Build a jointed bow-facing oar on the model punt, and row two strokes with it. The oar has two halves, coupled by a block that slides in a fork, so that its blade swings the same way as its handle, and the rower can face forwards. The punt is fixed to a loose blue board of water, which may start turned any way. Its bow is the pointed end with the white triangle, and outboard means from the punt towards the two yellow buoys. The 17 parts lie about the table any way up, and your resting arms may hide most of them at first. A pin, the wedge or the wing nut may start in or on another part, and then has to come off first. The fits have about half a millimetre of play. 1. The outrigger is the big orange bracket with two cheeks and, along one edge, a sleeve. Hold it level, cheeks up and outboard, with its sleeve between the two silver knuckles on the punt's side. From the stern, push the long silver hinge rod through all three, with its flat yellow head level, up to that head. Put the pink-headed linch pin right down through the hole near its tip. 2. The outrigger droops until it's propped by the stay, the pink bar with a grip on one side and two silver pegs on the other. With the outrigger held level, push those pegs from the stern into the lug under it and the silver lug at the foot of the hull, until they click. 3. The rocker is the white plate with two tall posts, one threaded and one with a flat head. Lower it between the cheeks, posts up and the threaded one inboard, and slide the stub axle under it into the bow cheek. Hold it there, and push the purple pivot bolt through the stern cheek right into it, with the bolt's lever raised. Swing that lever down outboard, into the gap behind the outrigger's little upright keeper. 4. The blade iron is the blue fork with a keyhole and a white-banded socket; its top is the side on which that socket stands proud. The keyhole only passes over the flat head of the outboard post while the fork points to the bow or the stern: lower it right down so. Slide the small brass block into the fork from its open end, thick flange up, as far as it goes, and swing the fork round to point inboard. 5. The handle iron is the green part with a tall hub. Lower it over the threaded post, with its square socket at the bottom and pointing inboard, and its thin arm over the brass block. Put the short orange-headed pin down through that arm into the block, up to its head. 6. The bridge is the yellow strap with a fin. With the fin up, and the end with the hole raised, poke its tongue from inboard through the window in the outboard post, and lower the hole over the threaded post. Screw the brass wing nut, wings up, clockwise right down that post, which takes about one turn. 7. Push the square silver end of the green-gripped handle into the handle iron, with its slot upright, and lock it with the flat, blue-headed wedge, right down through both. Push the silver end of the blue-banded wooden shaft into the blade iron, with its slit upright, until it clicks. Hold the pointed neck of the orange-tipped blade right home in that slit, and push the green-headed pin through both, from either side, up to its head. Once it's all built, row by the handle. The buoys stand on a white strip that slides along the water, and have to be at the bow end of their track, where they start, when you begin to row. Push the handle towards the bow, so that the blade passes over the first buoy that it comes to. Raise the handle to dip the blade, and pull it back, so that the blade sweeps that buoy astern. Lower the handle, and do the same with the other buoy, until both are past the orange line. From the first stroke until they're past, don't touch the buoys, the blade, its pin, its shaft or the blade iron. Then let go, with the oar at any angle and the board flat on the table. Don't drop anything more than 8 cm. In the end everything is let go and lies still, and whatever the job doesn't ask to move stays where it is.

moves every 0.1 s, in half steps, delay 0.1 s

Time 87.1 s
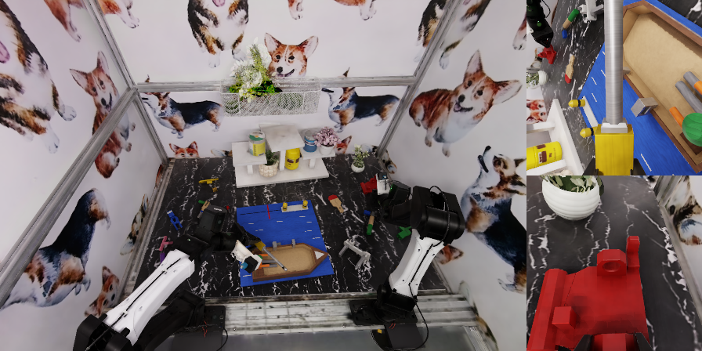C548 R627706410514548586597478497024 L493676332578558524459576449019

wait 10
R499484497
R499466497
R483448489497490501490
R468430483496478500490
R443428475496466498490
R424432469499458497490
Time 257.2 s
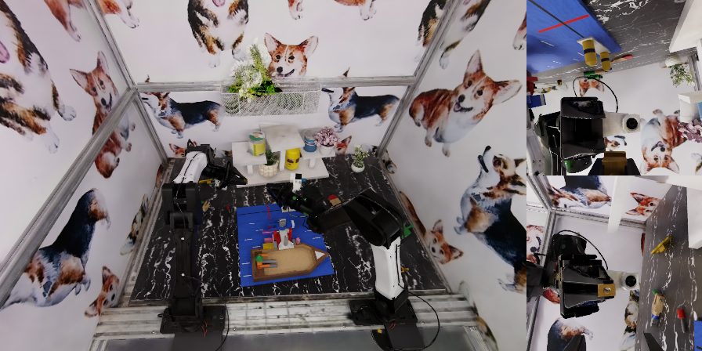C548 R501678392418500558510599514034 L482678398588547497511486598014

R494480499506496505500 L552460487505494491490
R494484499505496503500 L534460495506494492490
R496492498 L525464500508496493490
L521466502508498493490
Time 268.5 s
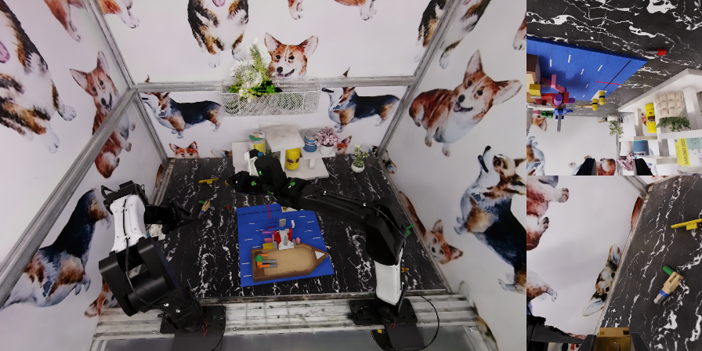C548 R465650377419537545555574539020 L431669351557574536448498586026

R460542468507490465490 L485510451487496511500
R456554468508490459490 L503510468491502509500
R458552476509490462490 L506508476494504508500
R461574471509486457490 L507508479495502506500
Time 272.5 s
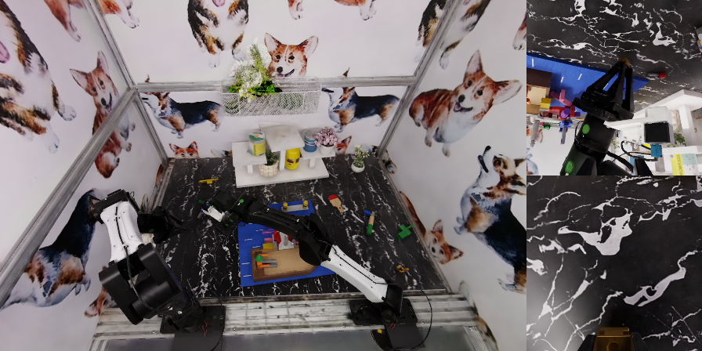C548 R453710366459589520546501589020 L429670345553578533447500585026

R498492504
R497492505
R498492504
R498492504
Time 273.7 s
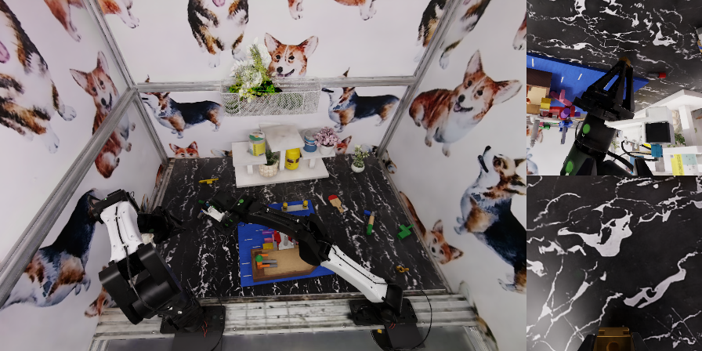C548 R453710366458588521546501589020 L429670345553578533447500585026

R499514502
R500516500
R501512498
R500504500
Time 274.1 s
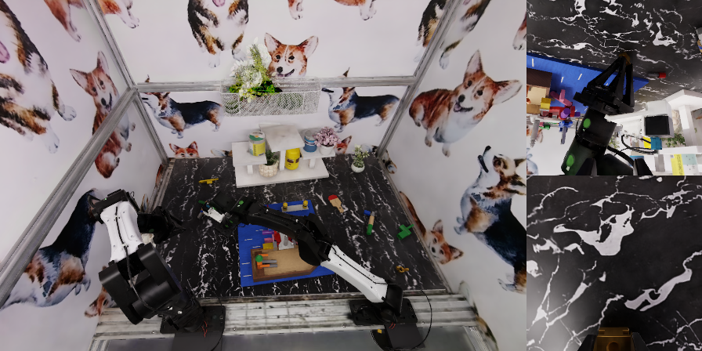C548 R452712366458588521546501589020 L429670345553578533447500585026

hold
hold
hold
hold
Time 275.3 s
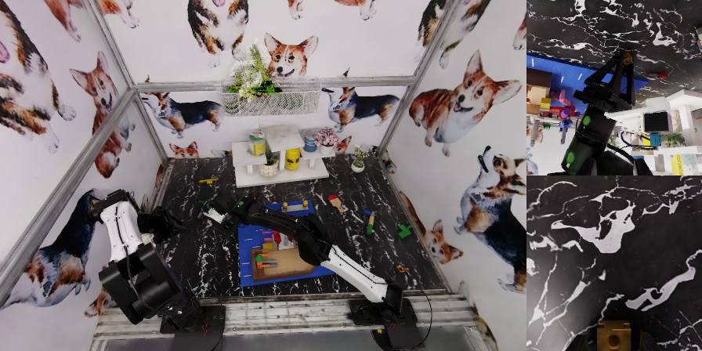C548 R453713366459589520546501589033 L429670345553578533447500585026

R495494502
R492490503
R497478501
R503468499
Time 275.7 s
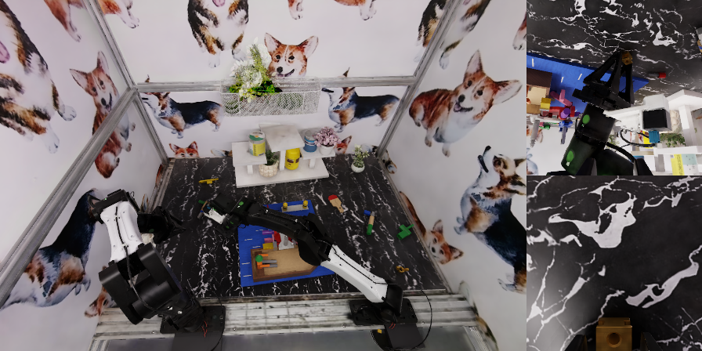C548 R454714366459589520547501589033 L429670345553578533447500585026

R509458496
R509438496503500506500
R515416492516490504500
R520402488528480499500
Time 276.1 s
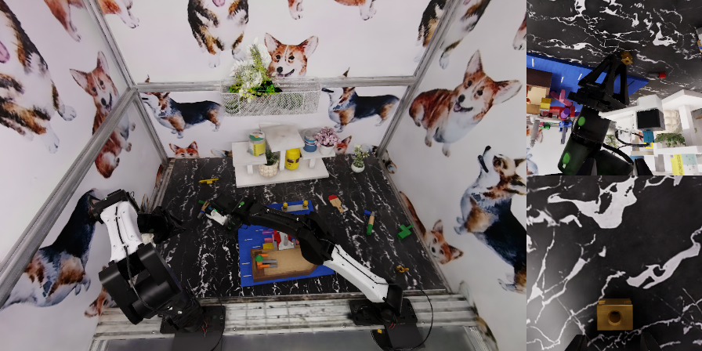C548 R457712364462590519546501589033 L429670345553578533447500585026

R532398478535472494500 L511514510497512510500
R532396474542466493500 L524528519493526517500
R536408462544464489500 L531540527493536526514
R537416460546462490500 L525544529493538530514
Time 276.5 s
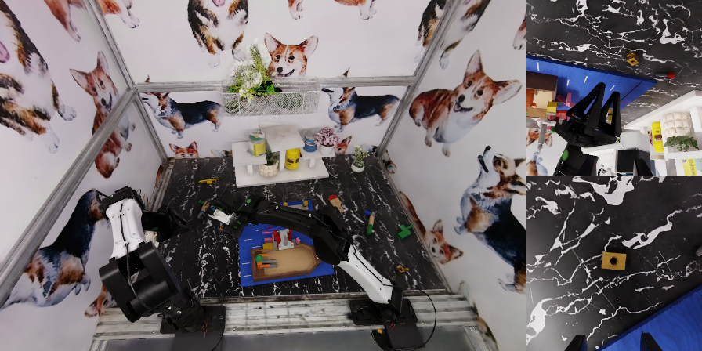C548 R465699358464590526533487593033 L434674347553581524458501591033

R538422461547462488500 L516544531498536535508
R541426465547464488500 L513544532498538538500
R523440483535474494500 L501528528500524530500
R525440482536474492500 L500528530502526530500
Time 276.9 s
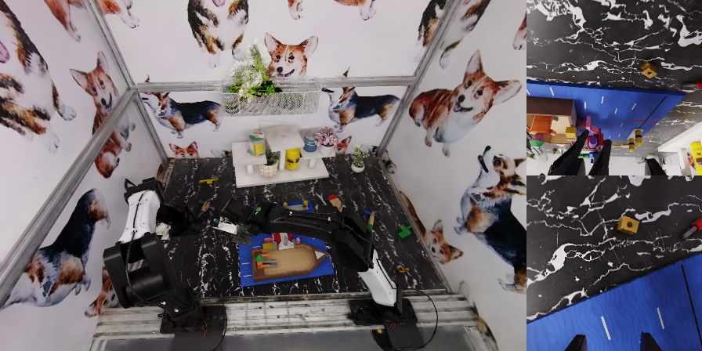C548 R473691350466587535514468594033 L440681350547588510478501598040

R530442477539474491500 L503526533506530532500
R529456479530478491500 L498518530507524526500
R529446470533476493500 L505522534508528527500
R534440470536474492500 L505524539509530530500
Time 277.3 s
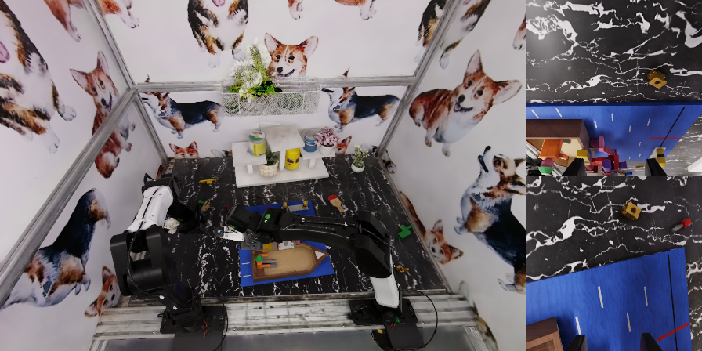C548 R478685346466584542502456590033 L443685352540592503491500600040

R533456476530480491500 L499518536508524527500
R534450470532478490500 L506520539508528527500
R537450468537476490500 L505522541511530531500
R537466472531480489500 L501516537511524526500
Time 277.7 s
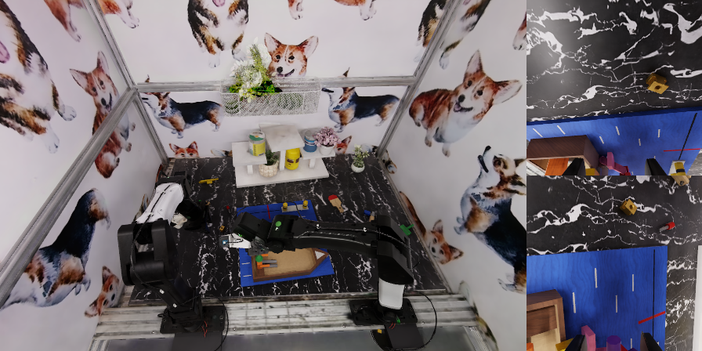C548 R485680340466581548488445583033 L446690355530595498507500600040

R537460468532478490500 L506520539510528528500
R539456469537478490500 L507522542512532529500
R536468474531484489500 L502518539511526526500
R540464467533482488500 L508522540513530527500
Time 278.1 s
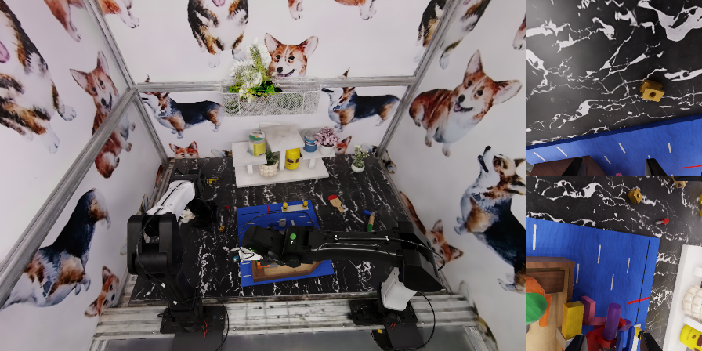C548 R492677332465576554474436573033 L451695358520598495523501597040

R544464467536480487500 L508522545515532528500
R543476473531484489500 L502516544514526525500
R543472470531484489500 L506516544514526525500
R538470475532486490500 L504514545517526524500
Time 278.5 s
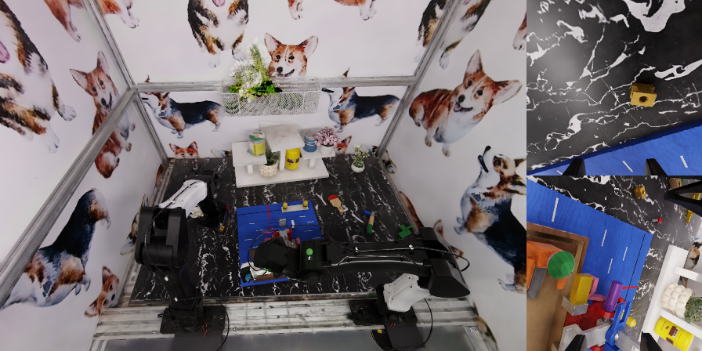C548 R498673326464571560464430561033 L454699360510599494537501593040

R542476472531486489500 L505514546517526524500
R528480481524490492500 L502508539515520519500
R525480491522494493500 L494500533513510514500
R524484492520494492500 L489492530512504511500
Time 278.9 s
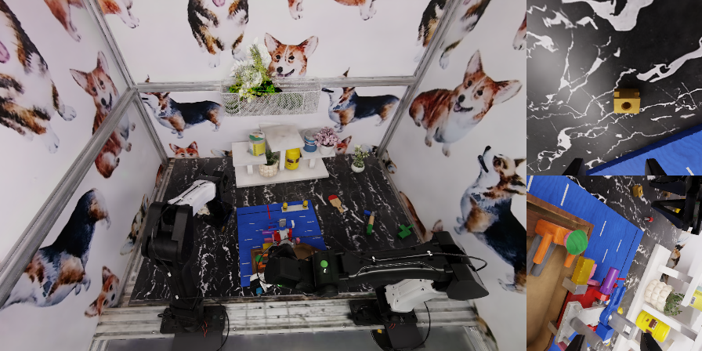C548 R503671321462566565457425551033 L456702363503600496547502588040

R527488487520494492500 L489490526511502510500
R524486488517494493500 L490490524510502507500
R523488491517496493500 L490490524510500507500
R522490493515496492500 L492492520508500506500
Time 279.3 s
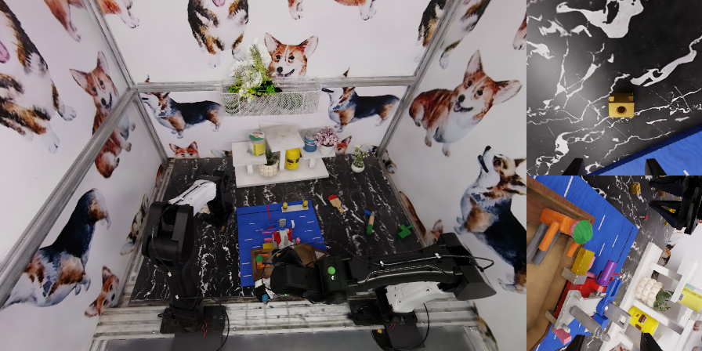C548 R506670319461563567453424544033 L455702364501600499547500588040

R522492493515498492500 L496496512504500505500
R522490493514498494500 L497500505
R518490496513498496500
R516492499511500497500
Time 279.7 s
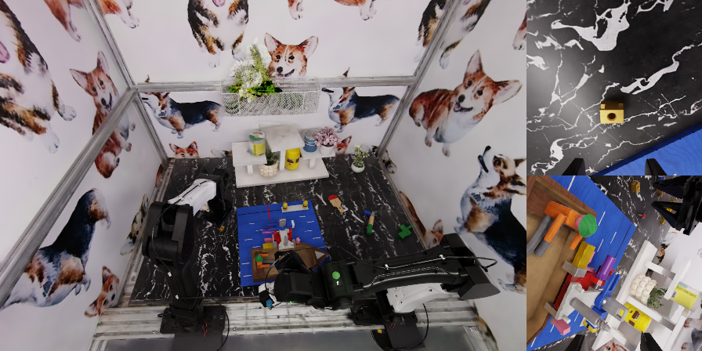C548 R508669317460561569450423540033 L455701366499600501547500588040

R512494504509500496500
R509494505506500497500
R507496504506500497500
R507494504505500498500
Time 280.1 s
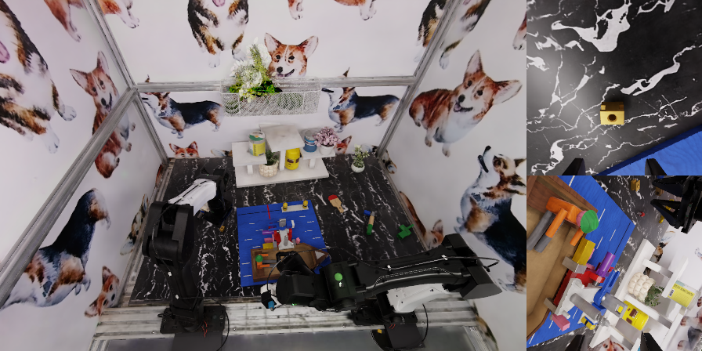C548 R509669317461561569449423539033 L454701366499600501547500588040

R505496503
R504498502
hold
hold
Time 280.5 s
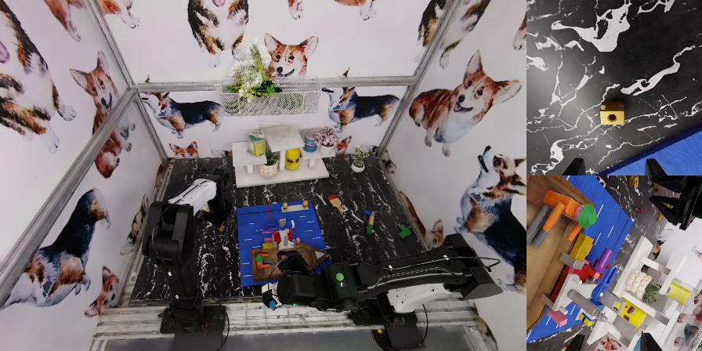C548 R509669317461559571449422537033 L454701366499600501547500588040

hold
hold
L500500500500516500500
L500500500500530500500
L498502499500542500494
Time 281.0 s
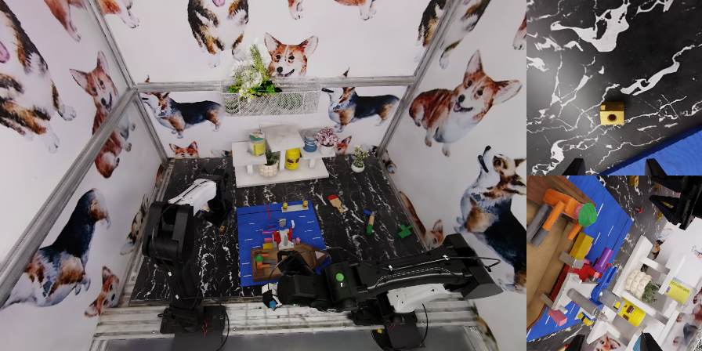C548 R510669317461559571449422537033 L454701366499600501551500586040

L500502500498550499494
L500502500498552499500
L501502498498554499500
L501502498498554499500
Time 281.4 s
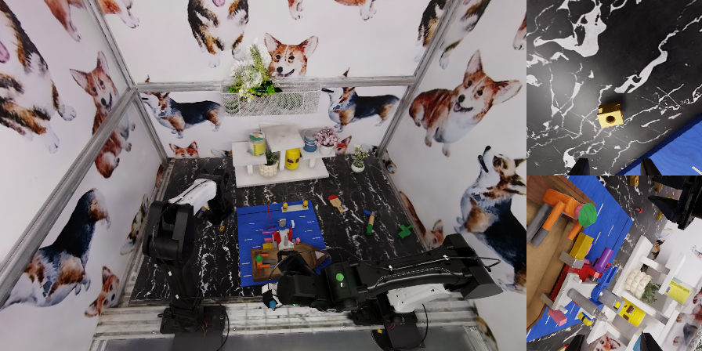C548 R510669317461559571449422537033 L455701366499600501570500571035

L499502497499556497500
L499502497499556497500
L498502499499556497500
L496504498499554497500
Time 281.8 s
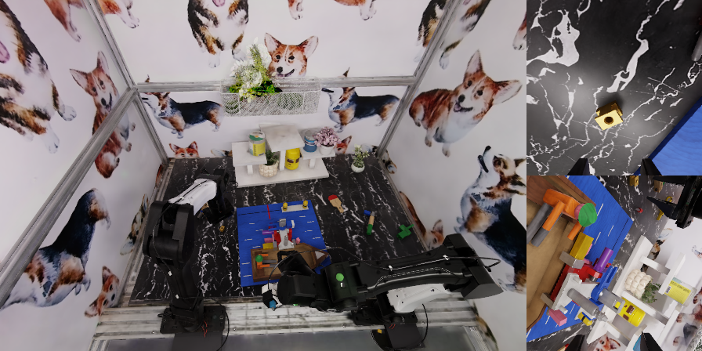C548 R510669317461559571449422537033 L455701366499600501586500551035

L496504498499554497500
L496504498499554497500
L496506498498554499500
L496506498498554499500
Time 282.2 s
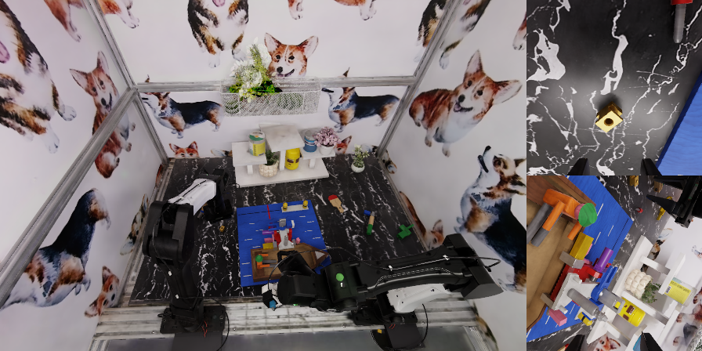C548 R510669317461559571449422537033 L455701366500600501596500527035

L496506498499554497500
L496504500501554498500
L496504500501554498500
L496504498501554498500
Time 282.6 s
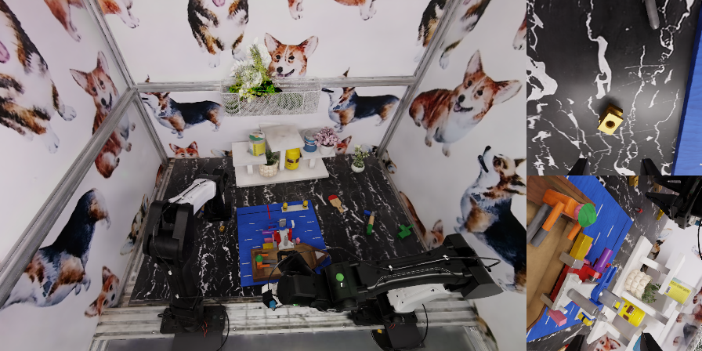C548 R509669317461559571449422537033 L454702366500600500600500501035

L496506498499554497500
L496506495499554497500
L496506495499554497500
L496506495499554497500
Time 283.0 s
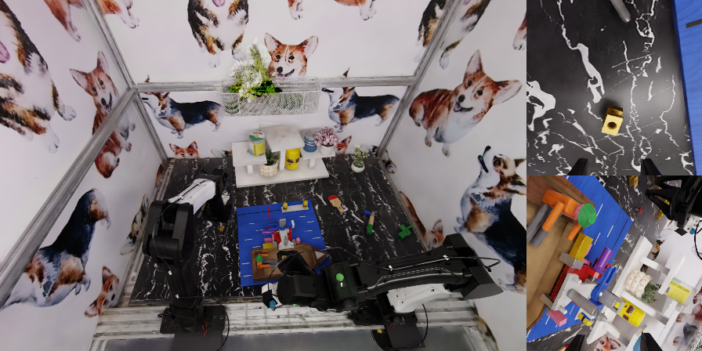C548 R509669317461559571449422537033 L454702366500600500597500476035

L496508495499554497500
L496508495499540497500
L497508496499524497500
L498508495499512497500
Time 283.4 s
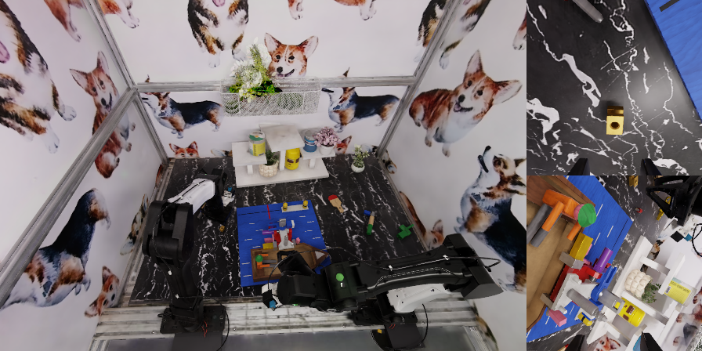C548 R509669317461559571449422537033 L454702366500600501590500456035

L498508495499506497500
L498508495
L498508495
L498506495
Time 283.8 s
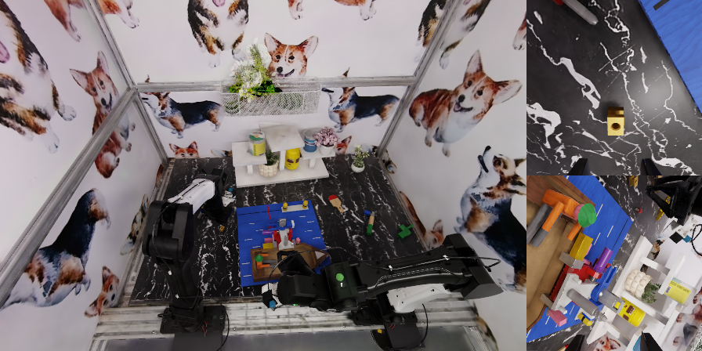C548 R509669317461559571449422537033 L453702366500600501589500454035

L500504496
hold
hold
hold
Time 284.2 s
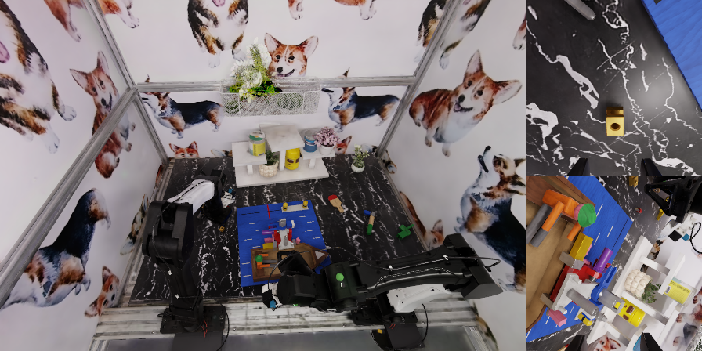C548 R509669317461559571449422537033 L453703366501600500588499453035

hold
hold
L500516500
L502530501
L502538501
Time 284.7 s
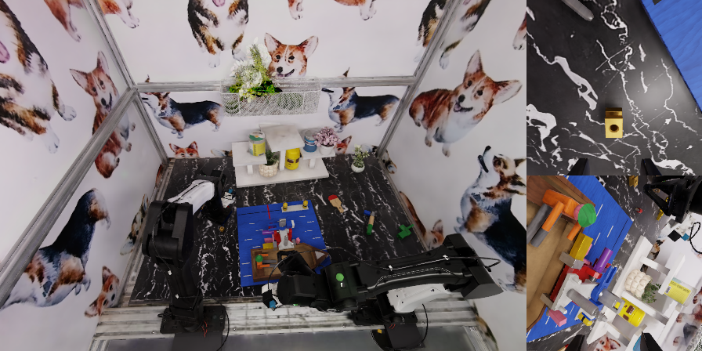C548 R509669317461559571449422537033 L453705365501600500588499453035

L502538505
L503534508499498502500
L503528508
L502520505
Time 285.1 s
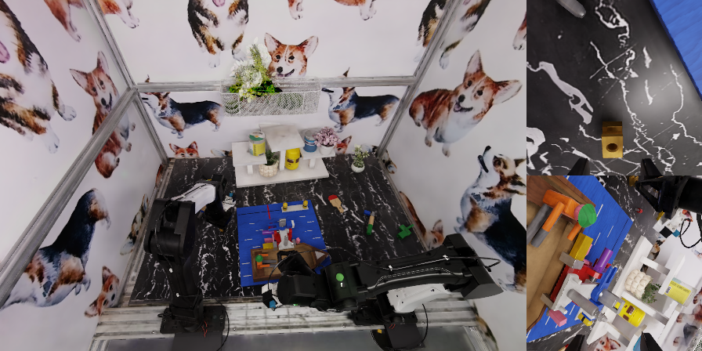C548 R509669317461559571449422537033 L453710366501600499588499453035

L501518503
L501520503
L501524503
L502524501
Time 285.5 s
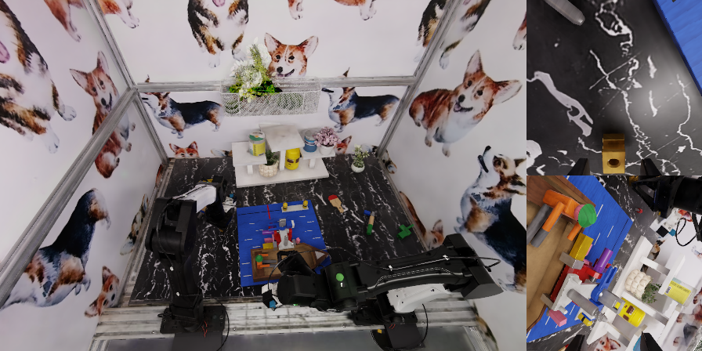C548 R509669317461559571449422537033 L454712366501600499588499453035

L502516501
L502508501
L501506503
L502506501
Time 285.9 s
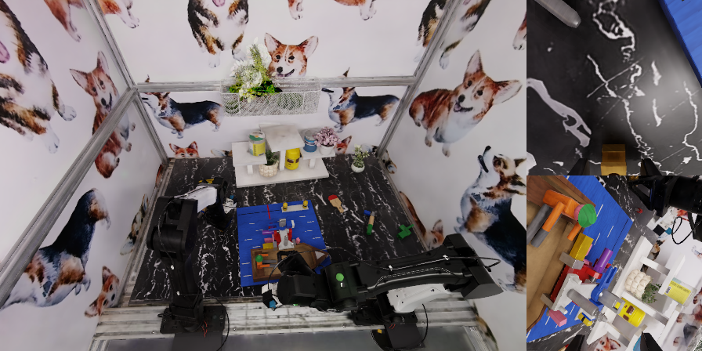C548 R509669317461559571449422537033 L454713366501600500588499453035

L502506501
L501504498
hold
hold
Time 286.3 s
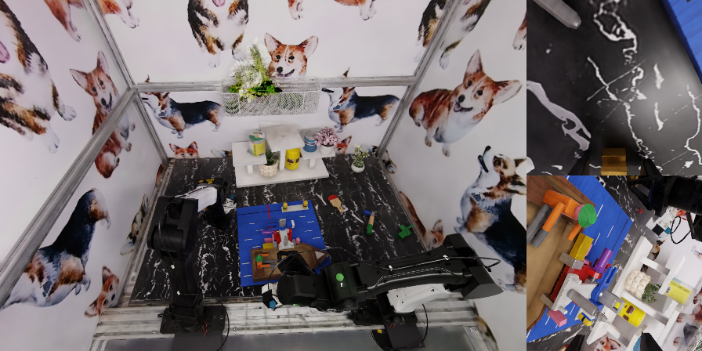C548 R509669317461559570449422537033 L454714366501600499589499454035

hold
L500500500502500501466
L500500500500500500466
L500500500500502500487
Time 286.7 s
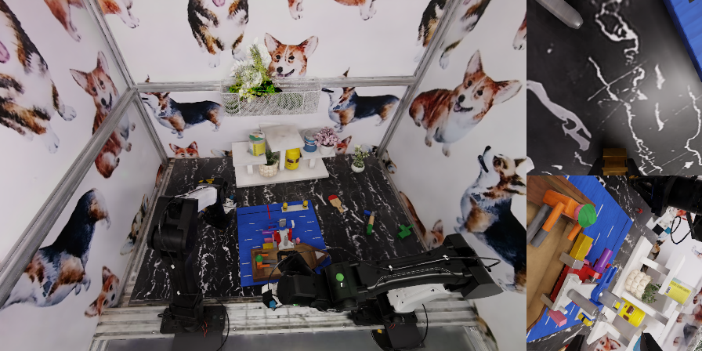C548 R509669317461559570449422537033 L453714366501600499589499455014

L500500500500502500487
L500500500500502500487
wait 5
R506498510491510509500 L500482500
R511496522482518518500 L500464500
R516492531474526525500 L504448505510508494490
R520488535470530527500 L511432510521516486490
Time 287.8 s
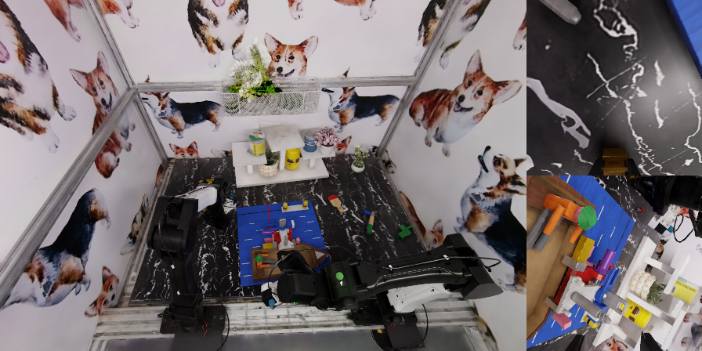C548 R510669319462561569456422545033 L453713365501600498589499454014

R521486533466530530500 L524424519531526480490
R516482529465528532500 L536428521535532476490
R514478530467530532500 L543442525536534474490
R512476529466530534500 L549450528537536472490
